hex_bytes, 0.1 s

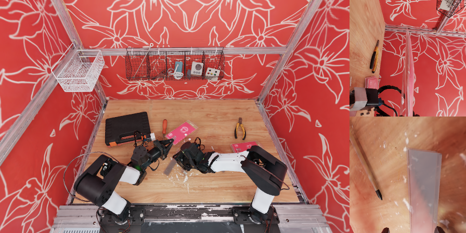R 6 841 393, -57 72 39, 59 69 -42, 40. L -22 720 432, 76 1 65, -5 -100 7, 9. Camera 875, -1 77 64, 100 1 0

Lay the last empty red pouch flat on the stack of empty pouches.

87F83270D89B834831925800800800800800800F1F
